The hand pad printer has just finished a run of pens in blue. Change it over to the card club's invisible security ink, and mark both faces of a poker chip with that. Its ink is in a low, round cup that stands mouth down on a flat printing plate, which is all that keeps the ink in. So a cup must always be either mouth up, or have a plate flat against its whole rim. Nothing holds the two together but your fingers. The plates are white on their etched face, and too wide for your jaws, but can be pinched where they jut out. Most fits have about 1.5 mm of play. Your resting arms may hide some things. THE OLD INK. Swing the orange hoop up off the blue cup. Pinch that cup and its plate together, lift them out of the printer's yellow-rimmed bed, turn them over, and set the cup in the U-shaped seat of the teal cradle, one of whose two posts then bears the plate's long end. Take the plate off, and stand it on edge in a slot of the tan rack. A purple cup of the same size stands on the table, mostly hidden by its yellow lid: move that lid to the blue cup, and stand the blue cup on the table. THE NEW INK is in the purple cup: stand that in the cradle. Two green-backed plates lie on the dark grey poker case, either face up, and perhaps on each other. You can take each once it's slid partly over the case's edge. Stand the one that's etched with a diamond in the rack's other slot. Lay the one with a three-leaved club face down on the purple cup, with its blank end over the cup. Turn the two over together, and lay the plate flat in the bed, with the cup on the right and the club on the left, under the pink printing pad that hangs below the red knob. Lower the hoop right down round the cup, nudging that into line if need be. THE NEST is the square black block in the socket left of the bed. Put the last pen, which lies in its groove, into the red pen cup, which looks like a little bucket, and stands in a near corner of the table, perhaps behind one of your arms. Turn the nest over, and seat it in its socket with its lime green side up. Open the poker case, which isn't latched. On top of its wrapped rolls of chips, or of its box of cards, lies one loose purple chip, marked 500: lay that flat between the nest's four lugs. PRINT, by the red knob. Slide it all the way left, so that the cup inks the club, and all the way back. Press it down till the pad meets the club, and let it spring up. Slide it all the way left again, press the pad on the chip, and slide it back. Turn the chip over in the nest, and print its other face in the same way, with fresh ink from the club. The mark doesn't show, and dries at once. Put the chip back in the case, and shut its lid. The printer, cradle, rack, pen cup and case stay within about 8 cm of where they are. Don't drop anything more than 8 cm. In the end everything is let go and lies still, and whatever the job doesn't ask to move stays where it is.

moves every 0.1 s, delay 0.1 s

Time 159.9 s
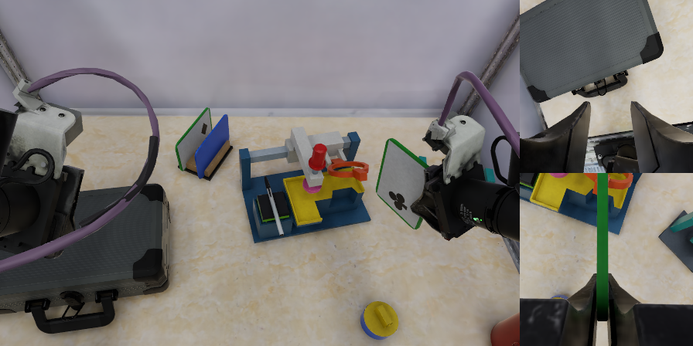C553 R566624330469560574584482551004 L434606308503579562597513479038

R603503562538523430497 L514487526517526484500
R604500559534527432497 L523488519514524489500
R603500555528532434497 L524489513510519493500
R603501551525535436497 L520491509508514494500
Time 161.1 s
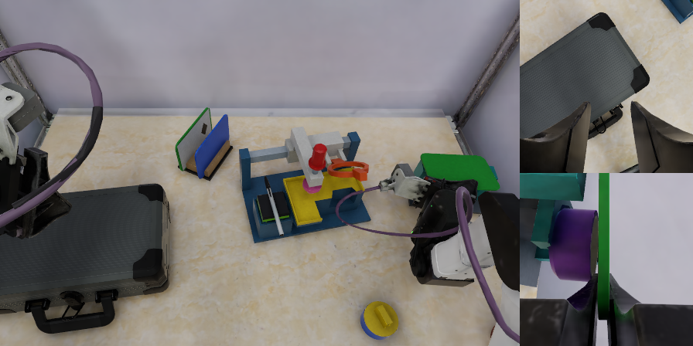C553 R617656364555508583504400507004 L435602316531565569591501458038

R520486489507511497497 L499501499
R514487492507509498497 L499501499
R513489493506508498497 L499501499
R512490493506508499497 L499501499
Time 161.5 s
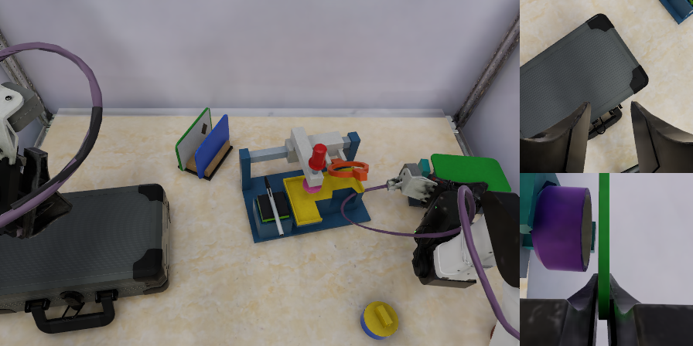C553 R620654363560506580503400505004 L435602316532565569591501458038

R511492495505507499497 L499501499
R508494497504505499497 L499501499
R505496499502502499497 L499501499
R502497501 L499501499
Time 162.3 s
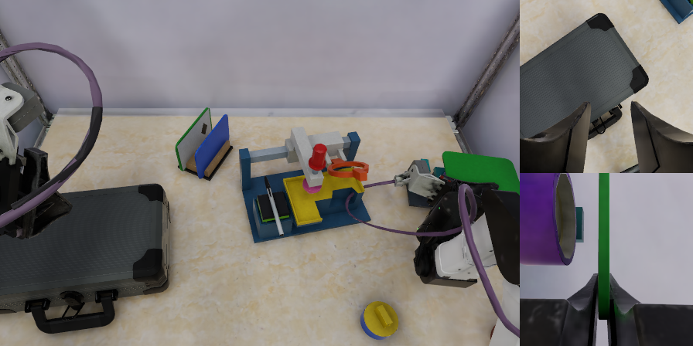C553 R623652361566501576501400500004 L435602316531565569591501458038

R498500502
R498500502
R498501501
R499500501
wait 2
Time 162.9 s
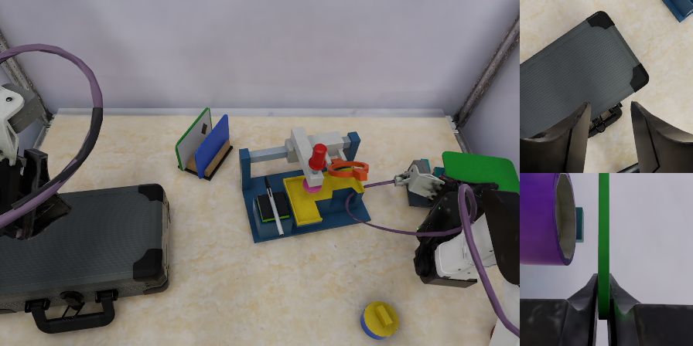C553 R623652361565501576501400500004 L435603316531565569591501458038

hold
hold
R501502501
R502503502
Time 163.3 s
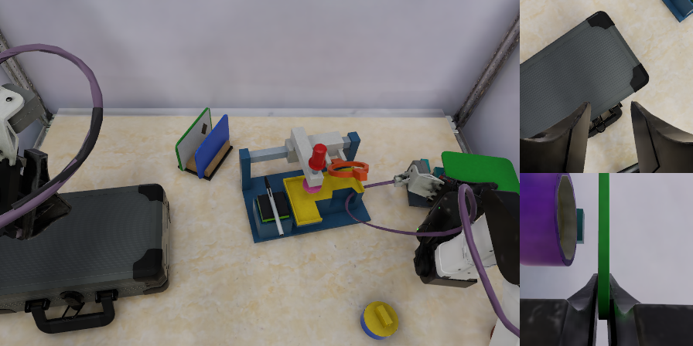C553 R623652361565501576501400501004 L435603316531565569591501458038

R504505503500499499497
R506507504
R507510504500498499497
R506509502
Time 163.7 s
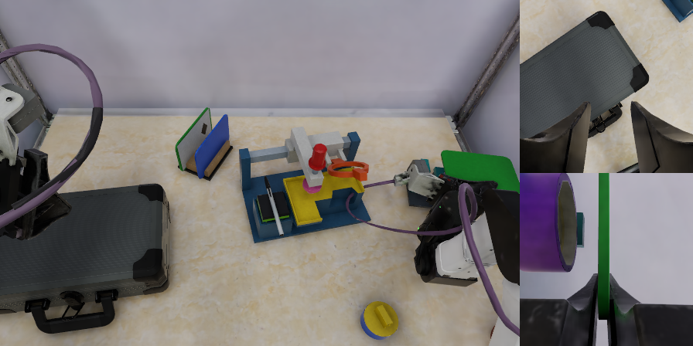C553 R624653362564501577501400501004 L435603316531565569591501458038

R505506502
R504503503502498498497
R504502502503499498497
R503502501
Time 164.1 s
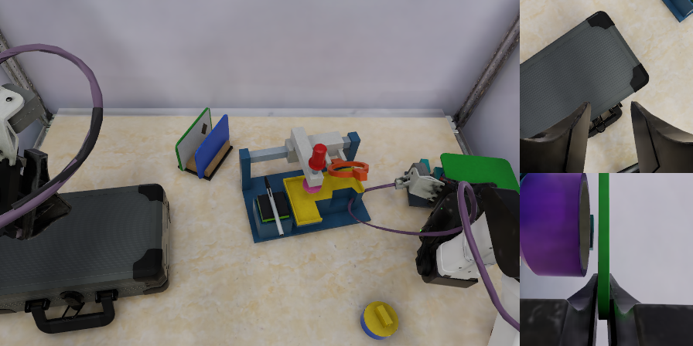C553 R625655363563502578500400502004 L435603316531565569591501458038

R502500499
R502498500
R502498499
R502498499
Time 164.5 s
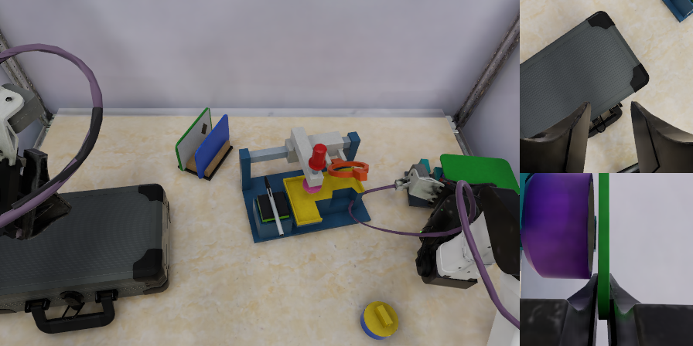C553 R625655363562501578499400502004 L435603316531565569591501459038

hold
hold
hold
R500498500
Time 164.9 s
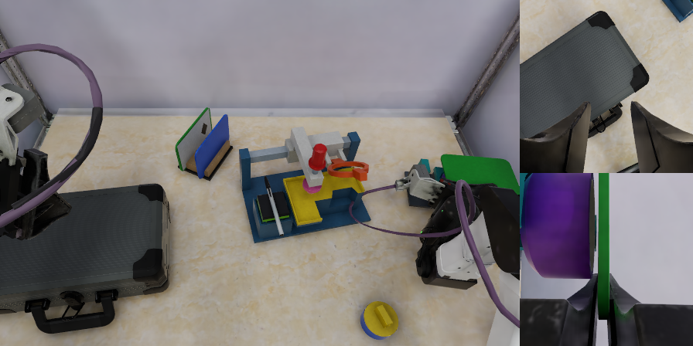C553 R626656363563501578499400502004 L435603316531565569591501459038

R500497500
R500496500
R500496500
R500496500
R500496500
R500497499
R499498499
R499499499
R499499498
R499499498
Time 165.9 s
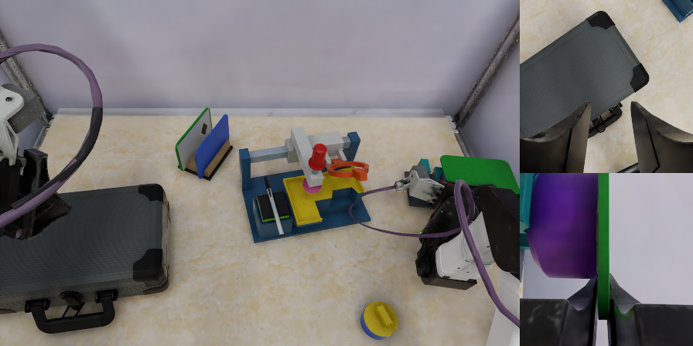C553 R626657363563501578499400502004 L435603316531565569591501459038

R499498498
R499498498
R499498498
R499498498
R499498498
R499498498
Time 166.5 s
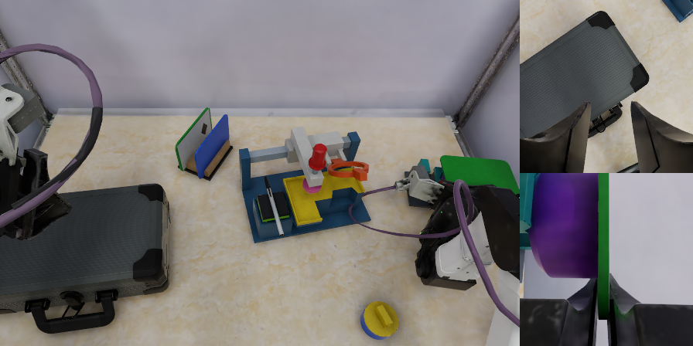C553 R626657363563501578499400502004 L435603316531565569591501459038

R499498499
R499497499
R499497499
R499498499
R499497499
R500497499
R500497499501500500533
R500497499501500500533
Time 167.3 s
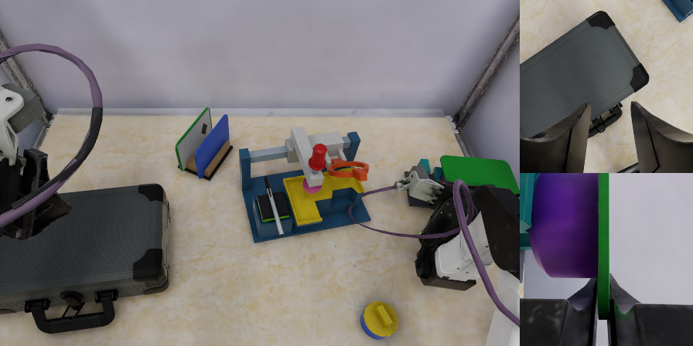C553 R626657363563501578499400501005 L435603316531565569591501459038

R500497499501500500529
R500497499
R500497499
R500496500
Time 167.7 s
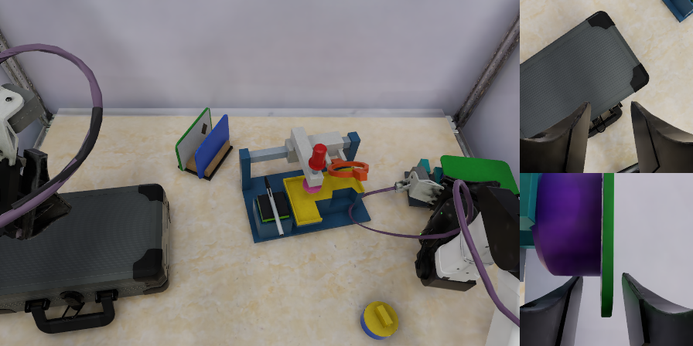C553 R626657362563501578499400502036 L435603316531565569591501459038

R500496500
R499496497502500500505
R498496494501499501505
R493498491500496502513
R488496490500493503510
R479494495502488504514
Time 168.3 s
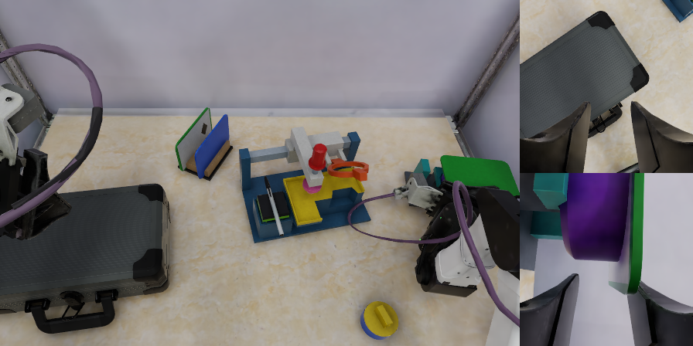C553 R625660360562505578500400507046 L435603316531565569591501459038

R473492501503484504508
R472493508503483504511
R470494513504482504506
R477490521506485503500
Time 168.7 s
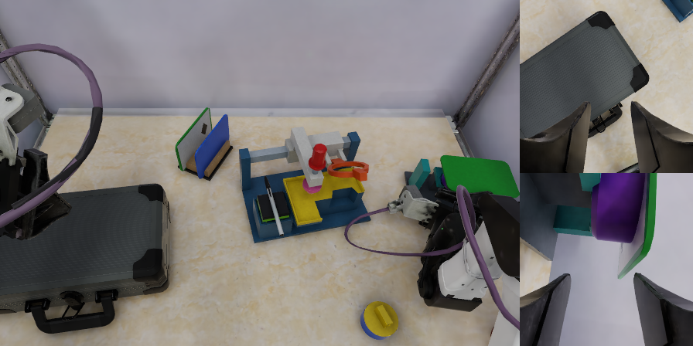C553 R620663357552511585502401511060 L435603316531565569591501459038

R484489524508489502500
R491487522508493501500
R495487523508496501500
R497492521507497500500
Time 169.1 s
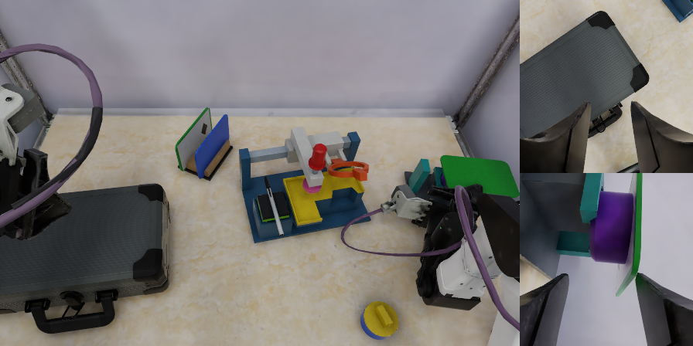C553 R616662361544509589502400509062 L435603316531565569591501459038

R497496520506498500500
R498498518505499500500
R498495516505499500500
R498493516506499500500
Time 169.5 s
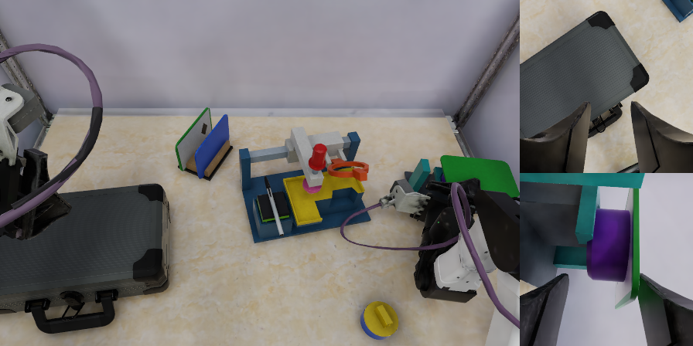C553 R616662365543508590502400507062 L435603316531565569591501459038

R498493517506499500500
R498495514505499500500
R497495511504499500500
R497495508504499500500
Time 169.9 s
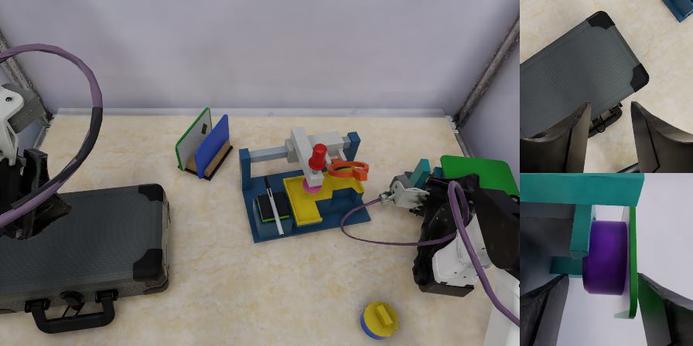C553 R616662368543506590502400505062 L435603316531565569591501459039

R497494508504499500500
R497494508504499500500
R497494508504499500500
R497495507504499500500
R497496504503499500500
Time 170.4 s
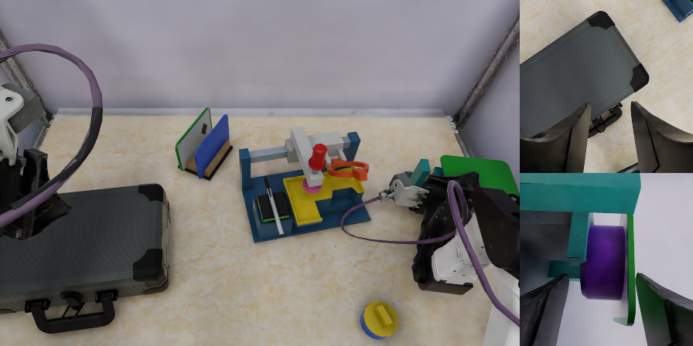C553 R616661369543505590502400504062 L435603316531565569591501459039

R498496501
R499495500
R500494500
R500494500
R500494500
R500494500
R500494500
R500494500
R500494500
R500493500502500500492
R500492500503500500492
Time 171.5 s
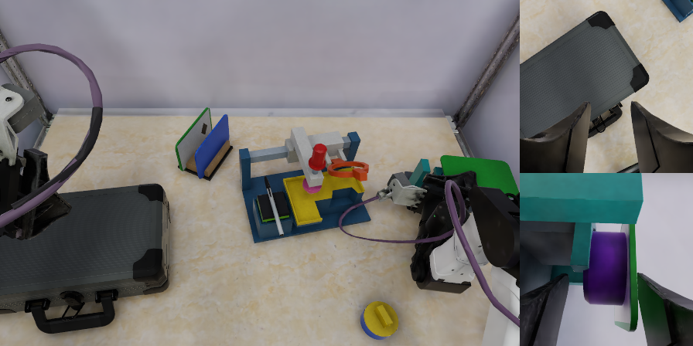C553 R615662370542505591502400504062 L435603316531565569591501459039

R500491500502500500487
R500490500502500500493
R500490500502500500460
R500491500502500500460
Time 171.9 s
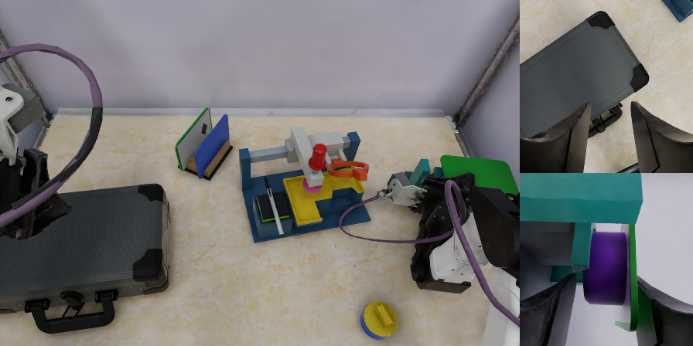C553 R615662370542504591502400504044 L435603316531565569591501459039

R500491500502500500461
R500497499499500500467
R500496499500500499467
R500496499500500500467
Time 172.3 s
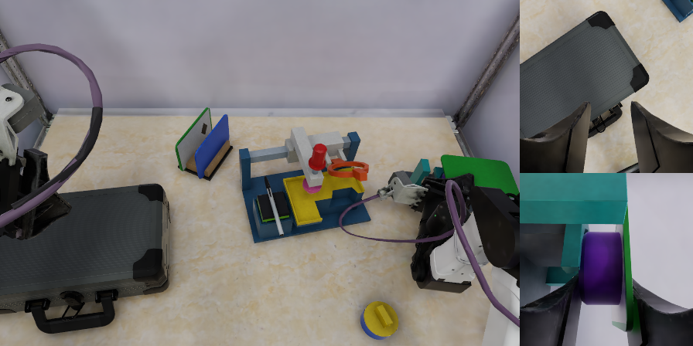C553 R615660370542503591502400502034 L435603316531565569591501459039

R500496499
R500496499
R500497499
R500497499
hold
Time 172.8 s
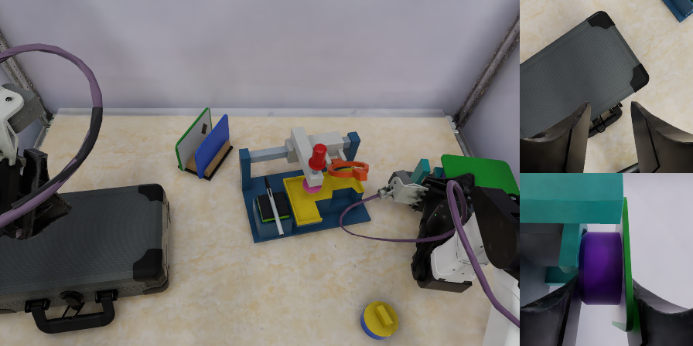C553 R615660370542503591502400502034 L435603316531565569591501459039

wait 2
R500496500
R500493500
R500486500
R501482500
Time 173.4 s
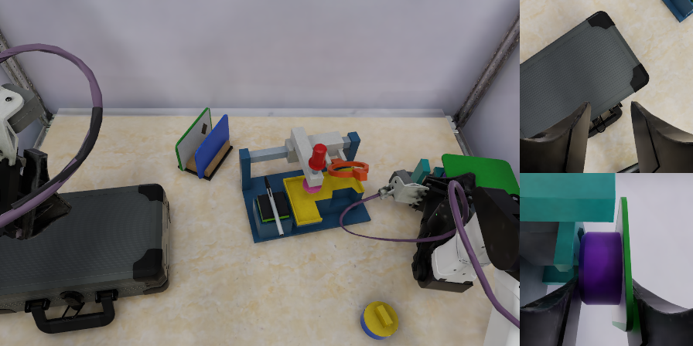C553 R615659370542503591502400502034 L435603316531565569591501459039

R500485500
R500493501496500500490
R500508501493500500490
R500519500490500501490
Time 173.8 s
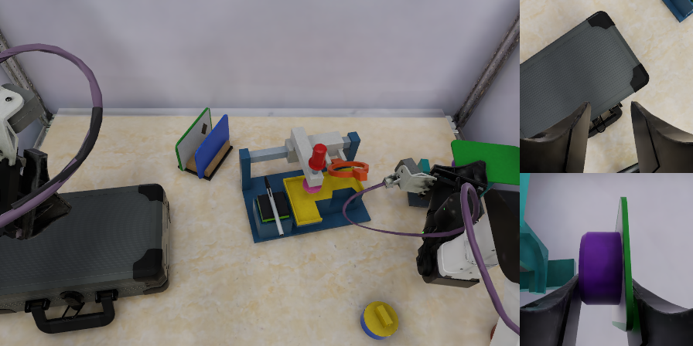C553 R615648370542494590501400493034 L435603316531565569591501459039

R500524500489500501490
R500525501489500501490
R496515498490498508490
R492505495490496516490
R481487488490491534490
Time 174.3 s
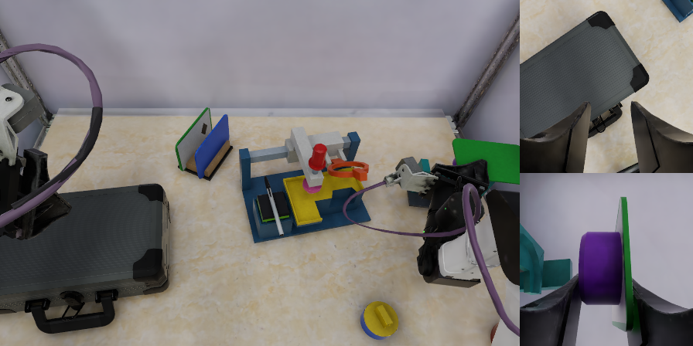C553 R615646369542495591504400492034 L435603316531565569591501459039

R472473484490487551490
R463476479488485565490
R457494475482484575490
R453521473473484585490
